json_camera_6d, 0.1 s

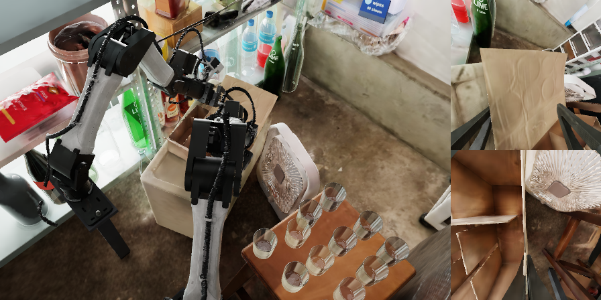R 26 45 1073, 11 39 92, 83 48 -30, 2. L -11 -172 1211, 79 18 58, 52 28 -81, 93. Camera 960, 0 -56 -83
{"right": {"position": [0.026, 0.045, 1.073], "rotation": [0.554, -0.789, 0.265, 0.825, 0.478, -0.301], "gripper": 0.002}, "left": {"position": [-0.011, -0.172, 1.211], "rotation": [0.308, -0.943, -0.126, 0.524, 0.278, -0.805], "gripper": 0.093}}

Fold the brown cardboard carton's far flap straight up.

{"right": {"position": [0.026, 0.045, 1.073], "rotation": [0.557, -0.788, 0.264, 0.823, 0.481, -0.302], "gripper": 0.000}, "left": {"position": [0.003, -0.210, 1.189], "rotation": [0.265, -0.924, -0.276, 0.472, 0.374, -0.798], "gripper": 0.094}}
